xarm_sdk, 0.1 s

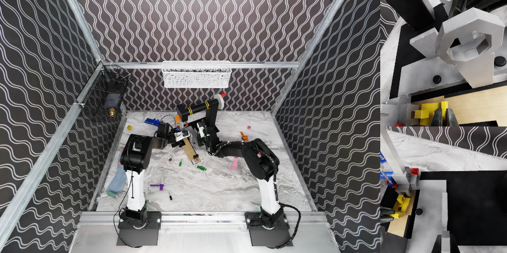R 474 7 73, 77 38 -51, 43 -90 -2, 6. L 474 111 40, 49 -67 -56, -86 -28 -42, 6. Camera -125 62 900, 63 0 -78, 0 -100 0
right.set_servo_cartesian([473.7, 7.0, 73.3, -178.0, -59.6, 23.8])
right.set_gripper_position(54)
left.set_servo_cartesian([473.7, 111.4, 40.2, -143.1, -45.7, -100.3])
left.set_gripper_position(56)

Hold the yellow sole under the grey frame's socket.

right.set_servo_cartesian([474.2, 6.0, 89.3, -177.7, -61.3, 23.5])
right.set_gripper_position(0)
left.set_servo_cartesian([473.6, 111.3, 40.4, -143.2, -45.7, -100.3])
left.set_gripper_position(0)
